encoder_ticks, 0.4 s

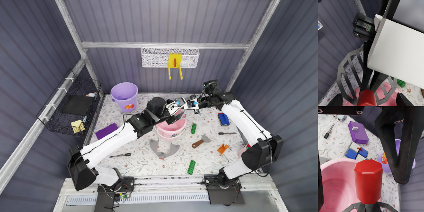R joints 18 89 89 -51 -54 -84, 313 -65 325, 12 89 -44, 80 17 57, 8. L joints -51 78 74 -13 1 22, 282 -41 354, 59 -74 -31, -80 -49 -35, 62. Camera -141 71 878, 64 -2 -76, -2 -100 1
2254,3059,3063,1468,1434,1087,8,1462,2936,2884,1896,2055,2301,62

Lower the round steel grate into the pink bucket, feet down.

2254,3059,3064,1468,1434,1087,0,1462,2947,2893,1907,2044,2296,63
